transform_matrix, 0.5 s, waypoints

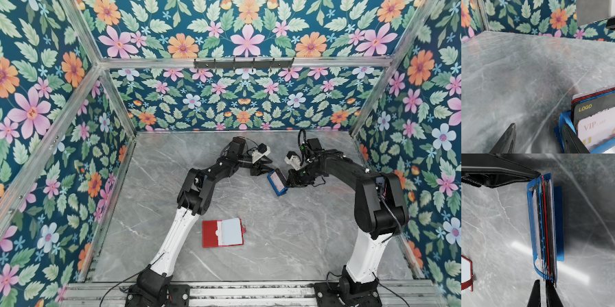R 380 -170 71, 11 44 -89, 26 -88 -40, 8. L 501 -113 40, -2 -97 -25, -100 0 7, 49. Camera -114 65 907, 62 0 -78, -1 -100 -1
right matrix: 0.959 0.264 0.108 0.380 0.191 -0.876 0.443 -0.170 0.211 -0.404 -0.890 0.071; gripper: 0.008
left matrix: 0.070 -0.997 -0.021 0.501 -0.247 0.003 -0.969 -0.113 0.967 0.073 -0.246 0.040; gripper: 0.049

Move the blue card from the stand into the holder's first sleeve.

right matrix: 0.960 0.260 0.101 0.378 0.191 -0.876 0.443 -0.170 0.204 -0.406 -0.891 0.070; gripper: 0.000
left matrix: 0.081 -0.997 -0.014 0.502 -0.254 -0.007 -0.967 -0.111 0.964 0.082 -0.254 0.037; gripper: 0.007
